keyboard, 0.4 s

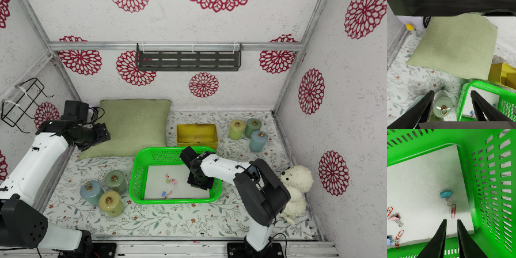R 37 821 405, 3 98 18, 97 2 -25, 20. L -370 628 505, 2 84 55, 91 -24 33, 70. Camera 861, 0 75 67, 100 -1 0

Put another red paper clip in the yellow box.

R> a1 r1 w2
